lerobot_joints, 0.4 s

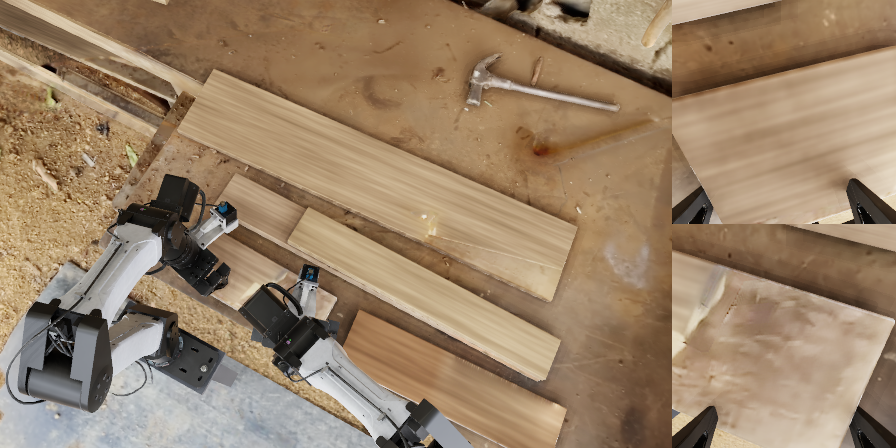R joints 75 118 85 -41 10 59, 142 115 28, 23 21 -95, 27 -95 -15, 95. L joints 14 66 31 -54 11 28, 159 316 26, 7 -18 -98, -25 -96 16, 95. Camera 24 -32 1144, 28 15 -95, 47 -88 0
{"right_j1.pos": 74.9, "right_j2.pos": 118.4, "right_j3.pos": 84.6, "right_j4.pos": -40.5, "right_j5.pos": 9.5, "right_j6.pos": 59.1, "right_grip.pos": 100, "left_j1.pos": 13.7, "left_j2.pos": 66.4, "left_j3.pos": 31.4, "left_j4.pos": -53.7, "left_j5.pos": 11.4, "left_j6.pos": 27.7, "left_grip.pos": 100}

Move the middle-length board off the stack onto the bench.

{"right_j1.pos": 73.3, "right_j2.pos": 112.5, "right_j3.pos": 82.9, "right_j4.pos": -42.5, "right_j5.pos": 9.2, "right_j6.pos": 57.3, "right_grip.pos": 100, "left_j1.pos": 20.2, "left_j2.pos": 66.8, "left_j3.pos": 40.5, "left_j4.pos": -65.4, "left_j5.pos": 12.3, "left_j6.pos": 35.1, "left_grip.pos": 100}
